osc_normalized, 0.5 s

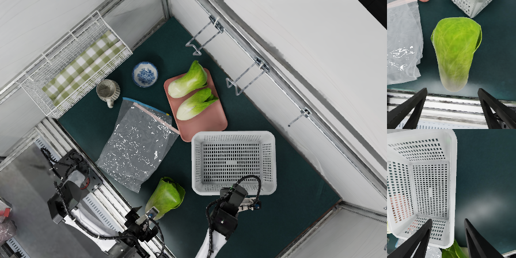R 422 -196 176, 30 -2 -95, -65 -74 -19, 59. L 112 -36 123, 50 5 -87, 6 -100 -2, 93. Camera 420 9 1398, 6 8 -100, 74 -67 -1

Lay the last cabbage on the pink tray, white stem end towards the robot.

[0.035, -0.048, -0.153, -0.013, 0.010, -0.013, -0.25, 0.032, 0.008, -0.107, -0.133, 0.050, -0.039, -0.99]
